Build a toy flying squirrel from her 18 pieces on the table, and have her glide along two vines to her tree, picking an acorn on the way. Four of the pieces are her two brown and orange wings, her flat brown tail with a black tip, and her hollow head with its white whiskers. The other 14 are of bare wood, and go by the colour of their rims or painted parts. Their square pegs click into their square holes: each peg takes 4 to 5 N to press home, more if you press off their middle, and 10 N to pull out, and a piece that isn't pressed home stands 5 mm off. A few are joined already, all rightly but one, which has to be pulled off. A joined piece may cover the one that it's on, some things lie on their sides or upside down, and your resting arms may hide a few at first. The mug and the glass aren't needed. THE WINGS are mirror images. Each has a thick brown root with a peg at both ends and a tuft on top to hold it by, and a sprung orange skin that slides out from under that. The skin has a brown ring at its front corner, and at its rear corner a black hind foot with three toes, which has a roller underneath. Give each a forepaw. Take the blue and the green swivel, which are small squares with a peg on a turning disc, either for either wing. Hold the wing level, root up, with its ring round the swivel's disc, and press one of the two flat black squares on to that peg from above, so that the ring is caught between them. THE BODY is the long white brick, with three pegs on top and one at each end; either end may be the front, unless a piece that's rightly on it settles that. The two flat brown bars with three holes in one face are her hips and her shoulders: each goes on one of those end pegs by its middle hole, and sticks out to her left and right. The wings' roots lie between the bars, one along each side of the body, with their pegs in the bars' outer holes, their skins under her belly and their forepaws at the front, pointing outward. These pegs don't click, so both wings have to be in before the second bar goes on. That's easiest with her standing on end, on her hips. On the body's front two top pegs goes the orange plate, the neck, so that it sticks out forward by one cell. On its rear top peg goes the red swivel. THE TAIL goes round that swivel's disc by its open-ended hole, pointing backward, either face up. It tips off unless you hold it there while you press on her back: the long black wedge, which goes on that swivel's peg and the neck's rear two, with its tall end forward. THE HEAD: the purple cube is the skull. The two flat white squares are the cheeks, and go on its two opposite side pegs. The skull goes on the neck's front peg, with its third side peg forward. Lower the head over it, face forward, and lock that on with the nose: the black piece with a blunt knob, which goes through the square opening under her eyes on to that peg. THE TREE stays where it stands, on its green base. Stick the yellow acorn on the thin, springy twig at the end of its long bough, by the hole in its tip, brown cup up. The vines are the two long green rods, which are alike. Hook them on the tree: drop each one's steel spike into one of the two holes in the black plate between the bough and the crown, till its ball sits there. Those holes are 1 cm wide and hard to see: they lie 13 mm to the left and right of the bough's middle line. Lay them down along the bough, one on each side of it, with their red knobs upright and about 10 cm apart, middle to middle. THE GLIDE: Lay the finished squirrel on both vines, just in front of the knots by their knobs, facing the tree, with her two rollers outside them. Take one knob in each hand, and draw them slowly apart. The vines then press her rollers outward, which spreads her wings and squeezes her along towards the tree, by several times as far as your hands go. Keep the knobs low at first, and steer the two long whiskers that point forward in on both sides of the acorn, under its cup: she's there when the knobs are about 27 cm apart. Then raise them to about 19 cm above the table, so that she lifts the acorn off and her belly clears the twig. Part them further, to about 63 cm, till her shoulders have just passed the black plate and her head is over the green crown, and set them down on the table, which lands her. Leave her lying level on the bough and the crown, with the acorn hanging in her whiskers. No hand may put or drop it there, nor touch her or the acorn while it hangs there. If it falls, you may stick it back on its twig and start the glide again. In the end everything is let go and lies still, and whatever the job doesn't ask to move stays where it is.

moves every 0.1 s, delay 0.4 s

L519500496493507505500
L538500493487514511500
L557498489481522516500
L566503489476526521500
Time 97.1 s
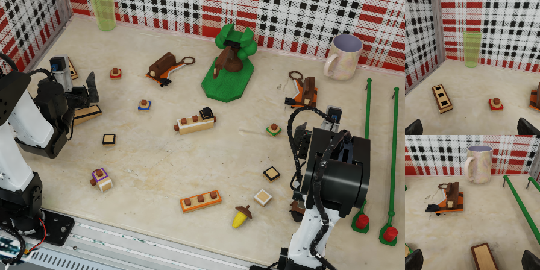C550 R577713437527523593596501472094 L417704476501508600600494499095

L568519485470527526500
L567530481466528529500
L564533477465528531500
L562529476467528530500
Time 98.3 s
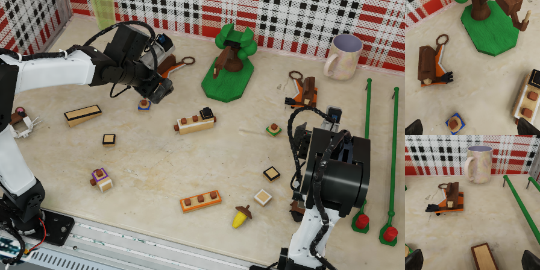C550 R577713437527523593596501472094 L476702468541573555568516429095

L509529468480517520500
L496533476485510515500
L487530480489505511500
L491523487493503507500
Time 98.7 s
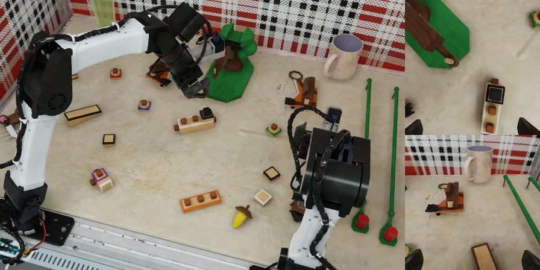C550 R577713437527523593596501472094 L500704465535590526542509410095

L493518491495502505500
L494515492496502504500
L496512494497502503500
L497510495497502503500
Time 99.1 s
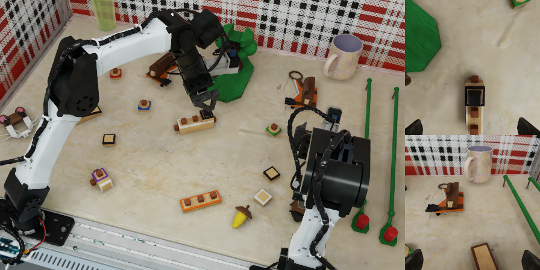C550 R577713437527523593596501472094 L503710460527596512532503405095

L497508496497502502500
L497507496497502502500
L498507496498502502500
L498508495498502502500
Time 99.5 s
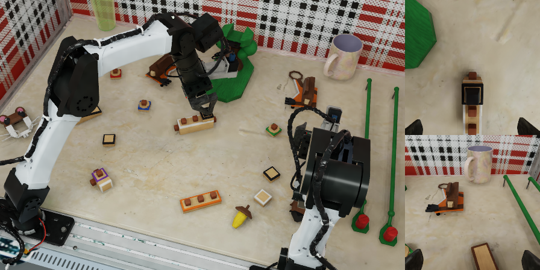C550 R577713437527523593596501472094 L502712459525596510532502405095

L498507496498501502500
L497508496498501502500
L497507496498501502500
L497507496498501503500
L497506496498501502500
L497506497498501502500
L496506497498501502500
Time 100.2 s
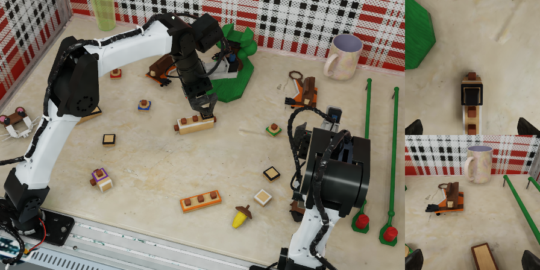C550 R577713437527523593596501472094 L502713459525596510531501405095

L497506497498501502500
L497506496498501502500
L497506496498501502500
L497506496498501502500
L497506496498501502500
L497506496498501502500
L497506497498501502500
L497505497498501502500
L498504497
L498504497
L499507498498501502460
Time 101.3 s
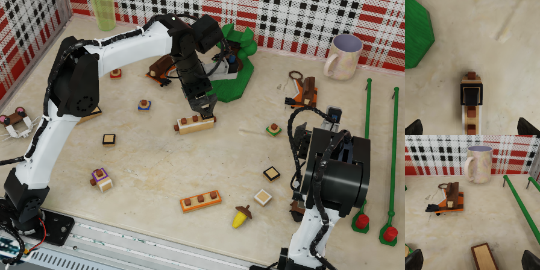C550 R577713437527523593596501472094 L502713459525596509531501405095

L500511499498501502460
L502519500498501502477
L504524501
L504521501
L505520501
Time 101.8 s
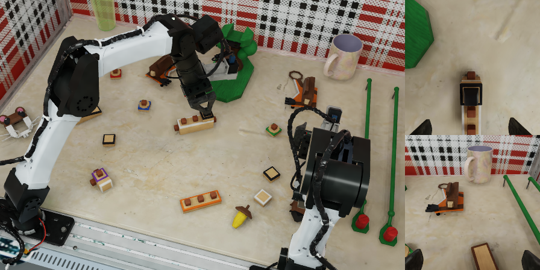C550 R577713437527523593596501472094 L502714459525596509531501405067

L506516502
L506515502
L505513501
L504513499
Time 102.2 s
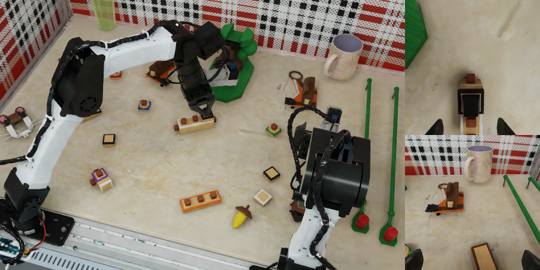C550 R577713437527523593596501472094 L502719459523597507531500405054

L504512499
L504513499
L504512499
L503511498
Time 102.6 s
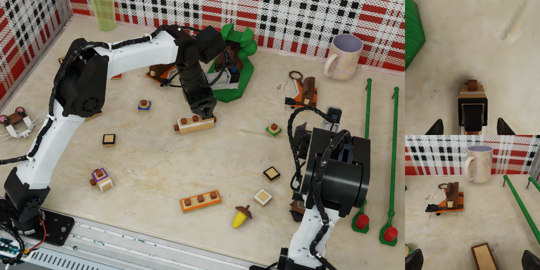C550 R577713437527523593596501472094 L503722460523597508531500405054

L503510498
L503508498
L502507498
L502506498
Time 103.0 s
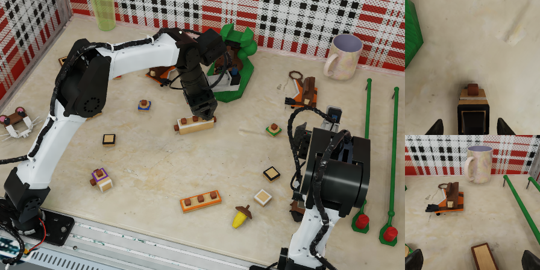C550 R577713437527523593596501472094 L504725460524597508531500405054

L502506498
L501506498
L501505498
L501505498
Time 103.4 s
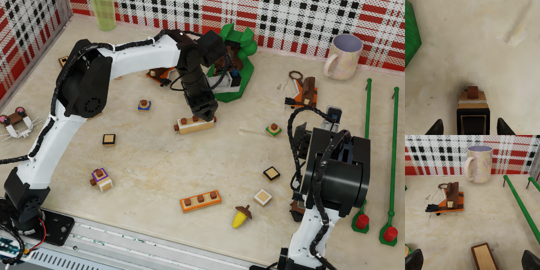C550 R577713437527523593596501472094 L504726460524597508531500405054

L501505498
L501505498
L501505498
L501505498
L501505498
L501505498
L501503498
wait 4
R491492495502496506500 L500499500500499500460
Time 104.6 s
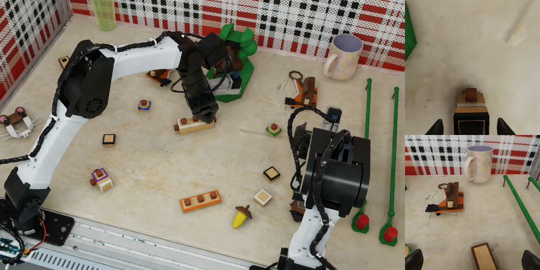C550 R577713437527523593596501472094 L504727460523597507530500405054

R482484490504493512500 L500499500500499500460
R465473481503487523500 L500500500500500500464
R452468474500482532500 L500500500500500500470
R442475468493478539500 L500492500500500500470
R436490465484475544500 L500485500500500500470
R434502464476473546500 L497471495498494494490
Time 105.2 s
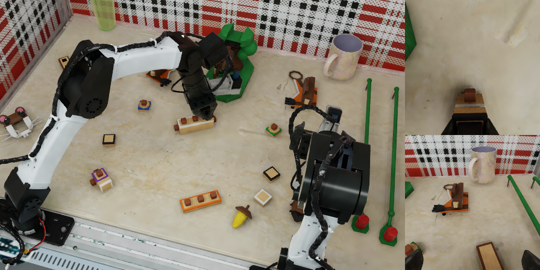C550 R574710436522523595597507476094 L504727459523597507530500405030

R432501463474472547500 L495458490496488487490
R431497461474471547500 L488447476487480476490
R430492459476471547500 L486432468481474465490
R430486459477471547500 L488422463473473456490
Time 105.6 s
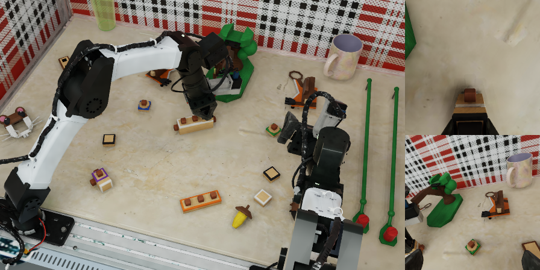C550 R559694427495521598593536497094 L504727459523597507530500405030

R428479458479471546500 L491421464467474452490
R430472458481471545500 L494424461462477451490
R432467459482471545500 L494428456459481451490
R438469465484474541500 L493426453457483450490
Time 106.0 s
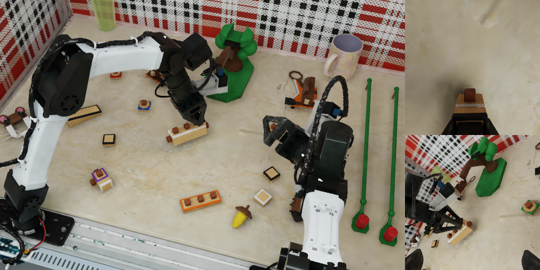C550 R541690418460529587569572508094 L497719448537593496545479413030

R444474471485477537500 L491421453458484449490
R456479485490485526500 L490415455459488450490
R466481498494492517500 L488409456461493452490
R478484507499499510500 L496416463470500461490
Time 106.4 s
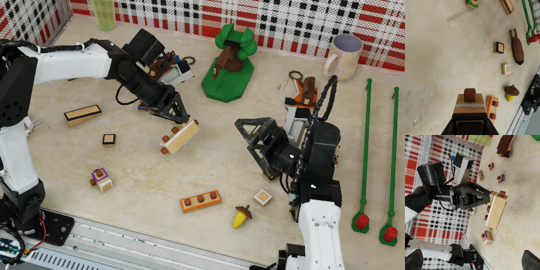C550 R520683406427517566530595509094 L490705434573567483549432445030

R488489510501503506500 L501425464477505469490
R496489509503504504500 L506438470487507477490
R500489506504504502500 L511451479496506483490
R501491503504503501500 L506464491502502488490
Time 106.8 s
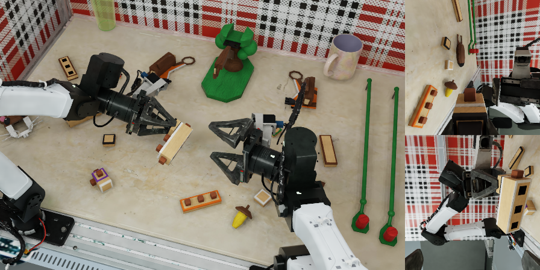C550 R504679400412505548505600498094 L485693420594527479525404487031

R500492502504502501500 L503475498503500492490
R500492501504501501500 L501481502503498494490
R500492501504501501500 L500483503504498494490
R500493501503501501500 L500483503505498494490
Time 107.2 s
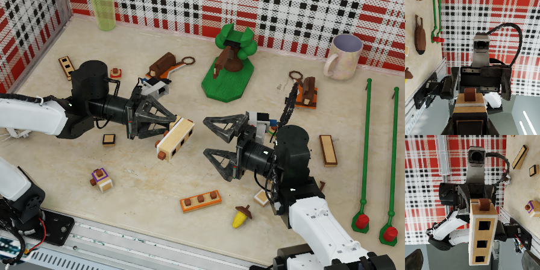C550 R502679402413503549502600496094 L487681412596506472507400504031

R500494501503501501500 L500484502505498494490
R500494500 L500484502505498495490
R500494501 L500484502505498495490
R500495501 L500485502505499495490
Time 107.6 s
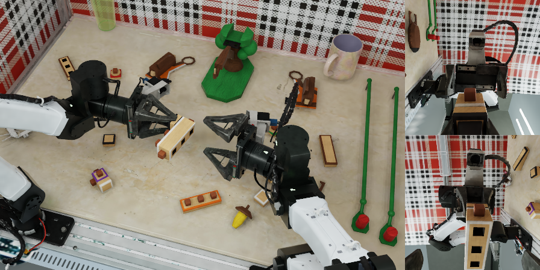C550 R502679403413503550501600497094 L488680411596504471506400505031

R500495500 L500485502505499495490
R500495500 L500485502505498495490
R500495500 L500484503505498495490
R500495500 L500484503505498495490
R500495500 L500484502505498495490
R500495500 L500485502505498495490
R500495500 L500484502505499495490
R500496500 L500484502505499495490
R500498500 L500485502505498495490
L500484503505498495490
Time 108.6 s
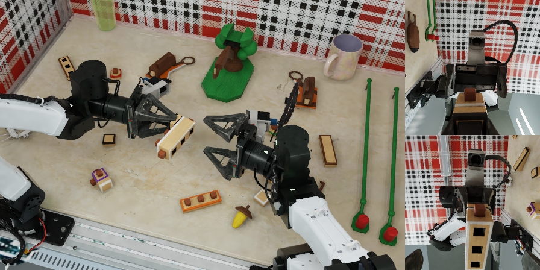C550 R502678403414502550501600497094 L488680411596504471505400505031

L500485503505498495490
L500485502505498495490
L500484502505498495490
L500484502505498495490
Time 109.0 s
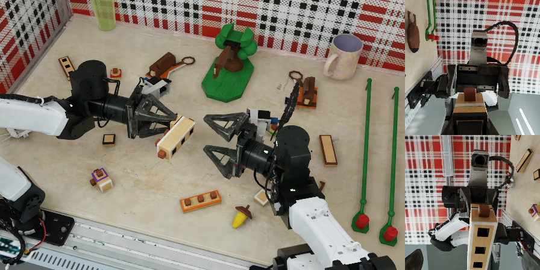C550 R502677403414501551501600499094 L488680411596504471505400505031

L500485502505499495490
L500485502505499495490
L500485502505498495490
L500484503505498495490
L500484503505498495490
L500485502505498495490
L500485502505498495490
L500485502505498495490
L500485502505499495490
L500484502505499495490
L500485502505499495490
L500485502505499495490
L500485502505499495490
L500485502505499495490
L500485502505499495490
L500485502504499495490
L500487502504499496490
L501491502502499497490
L501493502
L501495503
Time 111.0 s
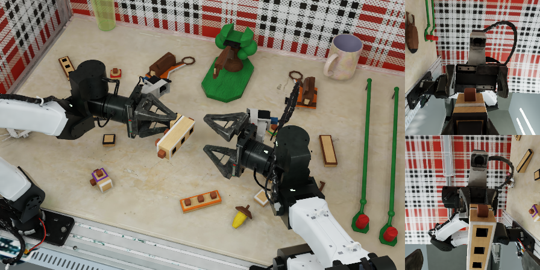C550 R502677403414501551500600500094 L488679411596503471504400504031

L501496503
L501496503
L501496502
L501497502
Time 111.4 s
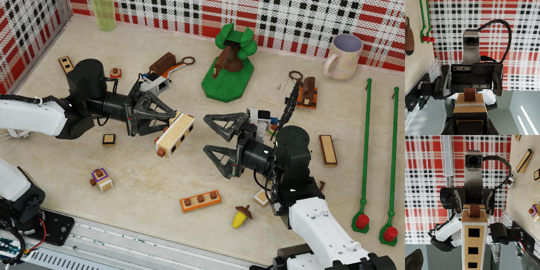C550 R502677403414501551500600500094 L487677411596501471502400502031

L501497502
L501497503
L501497503
L501497503
L501497502
R496500502 L501498502
R493500503 L501498501
R485500508 L501498501
R482499511 L500499501
R485496512 L500499501
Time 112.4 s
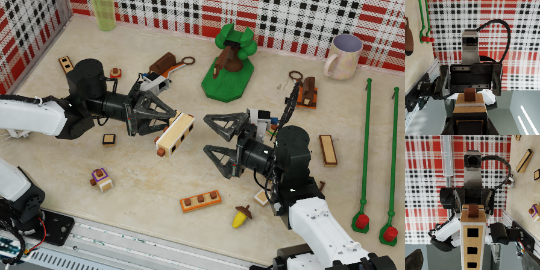C550 R502677403414501551500600500094 L487677411596501471501400501031

R489490513502503501500
R491482513505504502500
R490481513505503502500
R492484511504502502500
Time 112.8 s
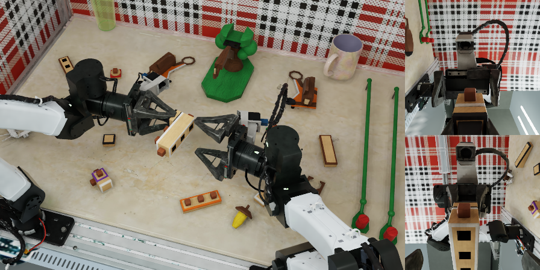C550 R497681403413503548502600496094 L488676411596501472501400501031

R494486511504502502500
R494485510504502502500
R492485510504501502500
R493485509504501502500
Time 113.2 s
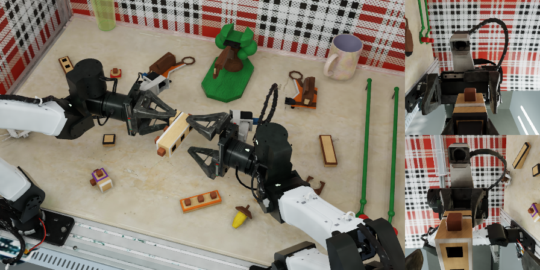C550 R493681405413504550502600495094 L488676411596500472501400501031

R494485508504501502500
R495485507504501502500
R496485506504501502500
R497485506504500502500
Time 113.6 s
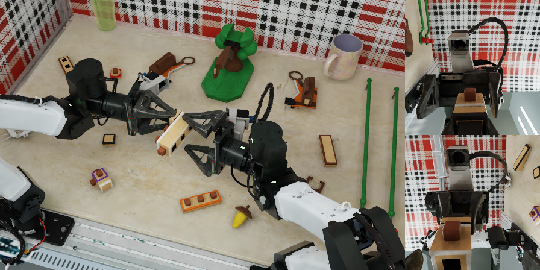C550 R491681407414504550502600495094 L488676411596500472501400502031

R498486506503500502500
R498487505503500501500
R499487504503500501500
R499487504503500501500
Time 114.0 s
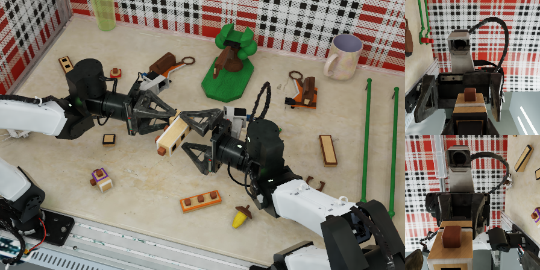C550 R490681408414503551502600496094 L488676411596500472501400502031

R499488504503500501500
R499488504503500501500
R499488504503500501500
R499488504503500501500
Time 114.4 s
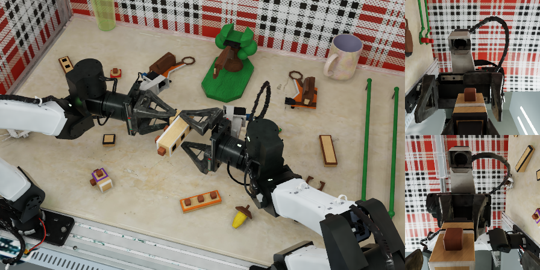C550 R490680408414503551501600496094 L488676411596500472501400502031

R499488504503500501500
R499490503
R500495502
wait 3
R501500502
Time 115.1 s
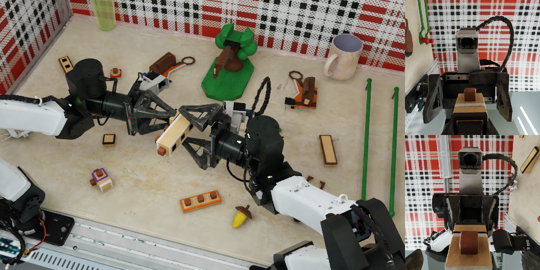C550 R490677409414501551500600498094 L488676411596500472501400502031

R502499503500498500500
R501498502
R501498501
R500498499
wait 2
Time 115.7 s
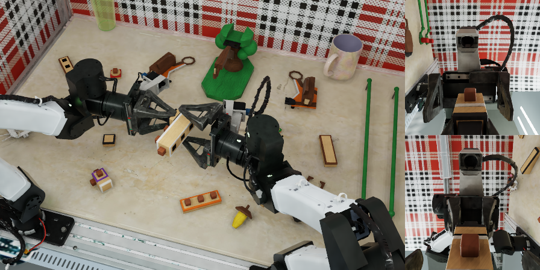C550 R490677410414501551500600498094 L488676411596500472501400502031

hold
hold
hold
hold
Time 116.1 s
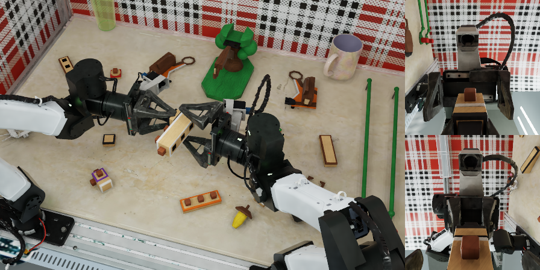C550 R490677410413501550500600498094 L488676411596500472501400502031

hold
R500500500500500500460
R500500500500500500460
R500500500500500500460
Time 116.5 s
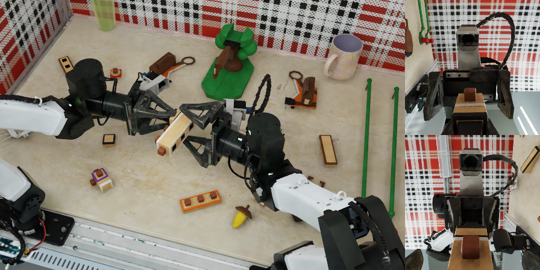C550 R490677410413501550500600498094 L488676411596500472501400502031

R500500500500500500460
R500500500500500500460
R500501500500500500470
R500500500500500500470
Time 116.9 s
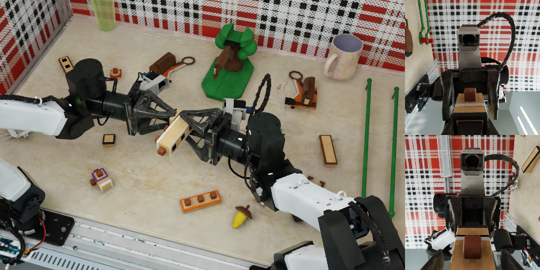C550 R490677410413501549500600499051 L488676411596500472501400502031

R500500500500500500470
hold
hold
hold
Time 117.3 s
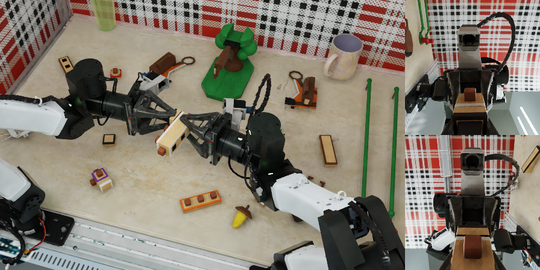C550 R490677410413501549500600499031 L488676411596500472501400502031

hold
R501501500 L500500503500499500490
R502501500 L499500506500497500490
R503501500 L499500509500496500490
R504501500500501500490 L498500510500495500490
R505501499 L497500513500494500490
R506501499 L496501516500493500490
R507501498 L495501519500492500490
R509501498 L494501522500490500490
R510502498500502500490 L492501525500489500490
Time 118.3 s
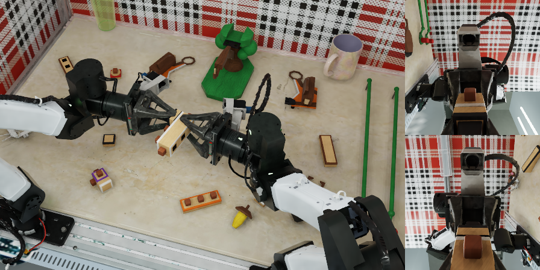C550 R490677410413501549500600499031 L488676411596500472501400502031

R511502497 L491501528500488500490
R508504494 L492503524500489501490
R505509493 L495506514499494502490
R505512494497501499490 L496506510499495502490
R505513494496501499490 L495507511498496502490
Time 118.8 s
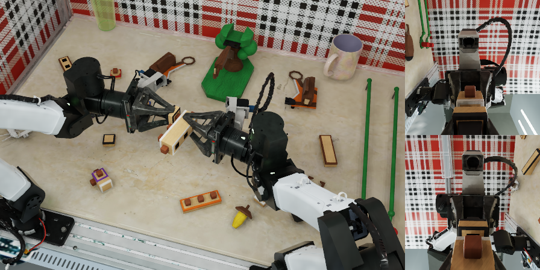C550 R492676410414500550500600500031 L486675415597500477500400501031

R506512494496501499490 L495508510498496502490
R506512494496500499490 L495508510498496502490
R504513495496500499490 L496509507498497502490
R502514495496500499490 L498509504498498502490
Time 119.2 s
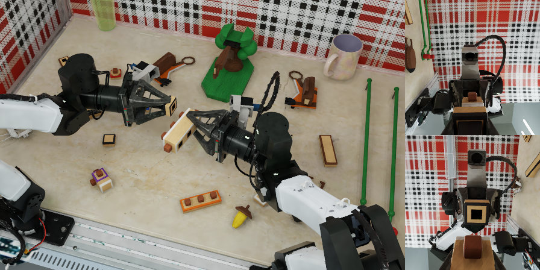C550 R494674410414498551499600502031 L485674419599499484499400500031

R501514496496500499490 L498509503498498502490
R501513496496500499490 L498509503498498502490
R501512496496500499490 L498509503498498502490
R501512496496500499490 L498508502498499502490
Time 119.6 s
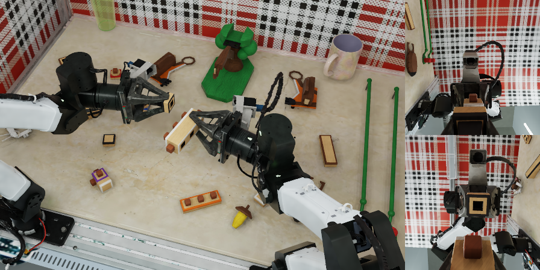C550 R495674409414497551499600503031 L484674422599499486499400500031

R501512496496500499490 L498508502498499502490
R501512496496500499490 L498508502498499502490
R501512496496500499490 L498508502498499502490
R501510496496500499490 L499508502498499502490
R500506497 L499508502498499502490
R500503499 L499507501
R500502499 L500506501
